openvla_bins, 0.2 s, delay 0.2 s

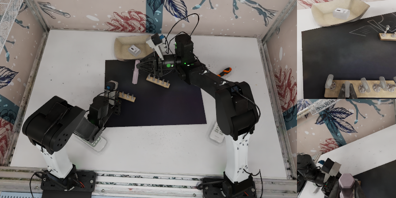R -36 -134 834, -99 8 6, 0 -64 77, 19. L -140 -21 952, 30 -59 75, 94 31 -13, 5. Camera 891, 2 -42 -91

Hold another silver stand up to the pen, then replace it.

128 128 128 128 128 128 18 128 128 128 128 128 128 6
